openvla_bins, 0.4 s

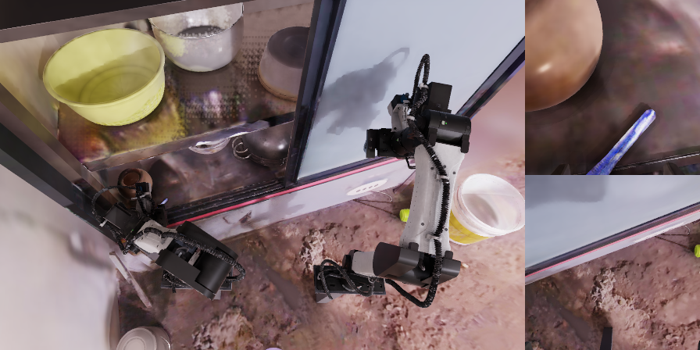R 317 -70 742, -1 4 100, 100 4 1, 94. L -350 107 923, -14 -30 95, 99 -11 11, 53. Camera 909, 2 -49 -87

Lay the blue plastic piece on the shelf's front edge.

128 128 128 128 128 128 255 133 129 148 126 133 131 145
